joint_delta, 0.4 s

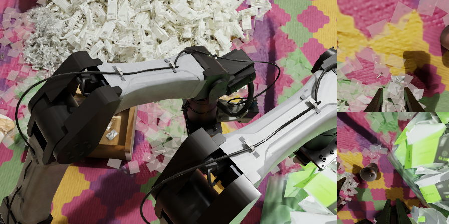R joints -36 99 92 -85 0 -1, 245 -313 182, -2 2 -100, -57 -82 0, 9. L joints -40 120 90 -57 0 24, 311 -132 45, 4 -3 -100, -90 -43 -2, 32. Camera -86 -175 870, 45 13 -88, 28 -96 0

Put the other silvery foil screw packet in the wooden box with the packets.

R500500500500500500499 L493504494508500514501
